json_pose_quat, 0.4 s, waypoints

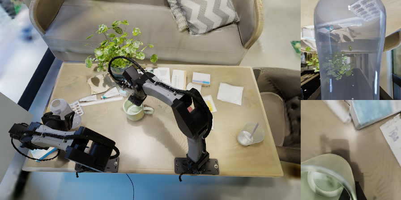R 303 55 80, 20 21 -96, 86 -51 7, 10. L 188 361 160, 87 -12 -47, 14 99 0, 62. Camera -148 -42 905, 48 3 -88, 3 -100 -2
{"right": {"position": [0.303, 0.055, 0.080], "rotation": [0.040, -0.858, -0.492, -0.141], "gripper": 0.010}, "left": {"position": [0.188, 0.361, 0.160], "rotation": [0.511, 0.058, 0.857, -0.036], "gripper": 0.062}}

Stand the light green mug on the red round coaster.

{"right": {"position": [0.304, -0.099, 0.109], "rotation": [0.079, -0.806, -0.561, -0.173], "gripper": 0.000}, "left": {"position": [0.236, 0.305, 0.142], "rotation": [0.501, 0.218, 0.830, -0.116], "gripper": 0.023}}
